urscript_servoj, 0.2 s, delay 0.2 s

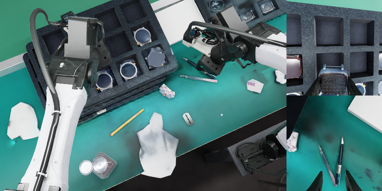R joints 9 90 58 -41 -11 -24, 322 -222 76, 26 24 -93, 58 -81 -5, 36. L joints -30 110 101 -48 -6 -29, 439 78 181, 53 -18 -83, -3 -98 19, 42. Camera 100 77 851, 25 -11 -96, -41 -91 0
servoj([0.1623, 1.5713, 1.0200, -0.7172, -0.1912, -0.4102]) # right
rq_move(156) # right
servoj([-0.5203, 1.9282, 1.7645, -0.8343, -0.0982, -0.5087]) # left
rq_move(138) # left

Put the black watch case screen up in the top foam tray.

servoj([0.1689, 1.6383, 1.0514, -0.7446, -0.1058, -0.3428]) # right
rq_move(157) # right
servoj([-0.5429, 1.9725, 1.8288, -0.8612, -0.2266, -0.5073]) # left
rq_move(155) # left
